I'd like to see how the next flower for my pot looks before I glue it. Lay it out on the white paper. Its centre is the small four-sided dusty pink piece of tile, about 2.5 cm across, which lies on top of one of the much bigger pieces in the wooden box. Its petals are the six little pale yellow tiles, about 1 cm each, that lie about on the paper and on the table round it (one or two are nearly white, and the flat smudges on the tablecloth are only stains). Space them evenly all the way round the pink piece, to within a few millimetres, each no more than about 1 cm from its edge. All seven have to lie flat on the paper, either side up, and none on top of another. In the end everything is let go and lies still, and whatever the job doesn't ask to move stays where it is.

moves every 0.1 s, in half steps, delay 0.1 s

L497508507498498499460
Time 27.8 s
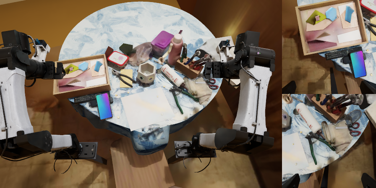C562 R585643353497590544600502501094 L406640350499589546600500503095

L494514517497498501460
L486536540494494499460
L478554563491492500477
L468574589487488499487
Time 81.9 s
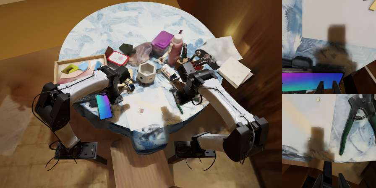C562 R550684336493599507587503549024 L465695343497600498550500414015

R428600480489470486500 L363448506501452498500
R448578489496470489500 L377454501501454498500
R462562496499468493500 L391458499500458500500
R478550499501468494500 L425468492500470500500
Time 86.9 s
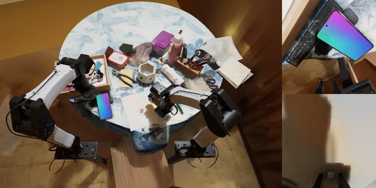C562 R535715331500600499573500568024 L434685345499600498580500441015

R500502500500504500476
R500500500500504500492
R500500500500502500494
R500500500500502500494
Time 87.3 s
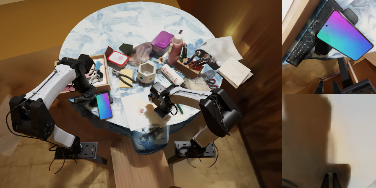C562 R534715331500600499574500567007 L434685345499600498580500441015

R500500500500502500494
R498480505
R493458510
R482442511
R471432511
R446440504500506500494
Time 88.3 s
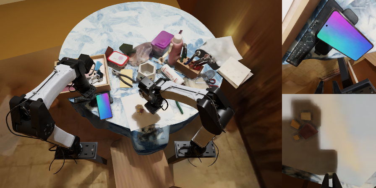C562 R519704334499600500574500567007 L434685345499600498580500441015

R452504500497520497494
R475512502499520497494
R483518503500518500494
R486522502502514501494
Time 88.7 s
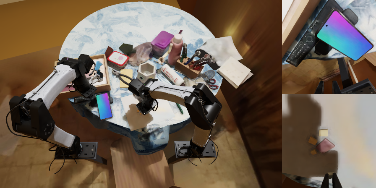C562 R511707333502600498579500561007 L434685345499600498580500441015

R485528504501512503494
R490528502502508501494
R492526503
R492516503
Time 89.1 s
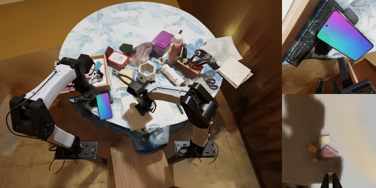C562 R510711333502600498582500557007 L434685345499600498580500441015

R492510503
R496506505
R497504503
R499504502
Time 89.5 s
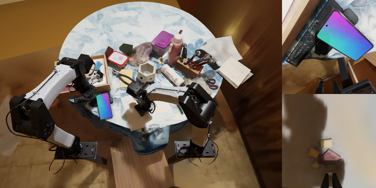C562 R509712333501600499582500557007 L434685345499600498580500441015

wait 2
R500506500
R501510498
R503512499
R503512499
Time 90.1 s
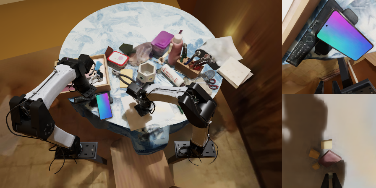C562 R509713333501600499583500556007 L434685345499600498580500441015

R499508502
R499506502
R499504502
hold
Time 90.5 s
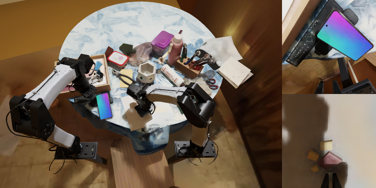C562 R509714332501600499583500556007 L434685345499600498580500441015

hold
hold
R499502502500500500514
R500502500500500500510
R502500501500500500507
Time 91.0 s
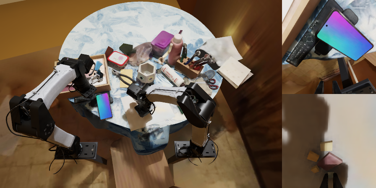C562 R509714332501600499583500556014 L434685345499600498580500441015

hold
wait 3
R496478505
R490460508
R497440516500504500500
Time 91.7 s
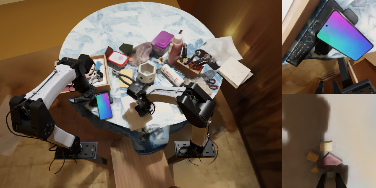C562 R509714332501600499583500556017 L434685345499600498580500441015

R504426526502508501500
R533424544504520502505
R553422562507530503505
R578424590512538508500
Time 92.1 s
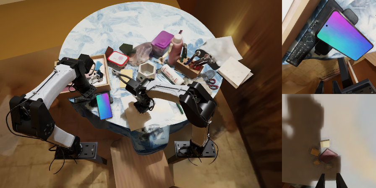C562 R509707336501600499585499553020 L434685345499600498580500441015

R583430606516540509500
R588442615518540508500
R587452619519538506500
R585462618521534507500
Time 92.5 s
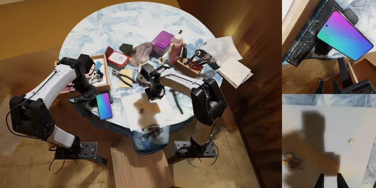C562 R524701352499600504595499531021 L434685345499600498580500441015

R581468621522534505500
R572484612520534505500
R561498607519534502500
R540516582514530502500
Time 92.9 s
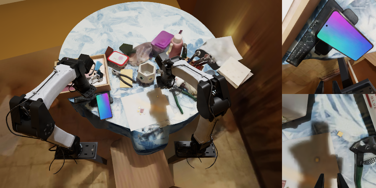C562 R538698368500599511600499510021 L434685345499600498580500441015

R526522564513530501500
R507526547512522503500
R499530537512516503500
R493532530510510502500
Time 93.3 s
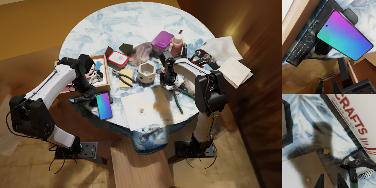C562 R542704375502599514600499497021 L434685345499600498580500441015

R493536521506506501500
R493530516506504501500
R492524514506502501500
R492514514
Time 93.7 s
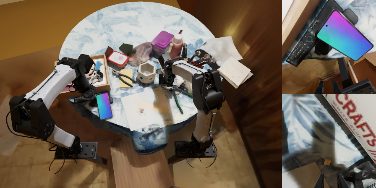C562 R542709377502599515600499494021 L434685345499600498580500441015

R492510514
R495506511
R497504507
R498502505
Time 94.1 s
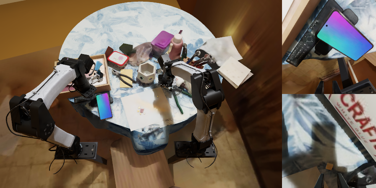C562 R541711378502599517600499494021 L434685345499600498580500441015

R498502505
R498500505
R498500505
R498500505
R498500505
R498500505
R498500505
R498500504
R498500504
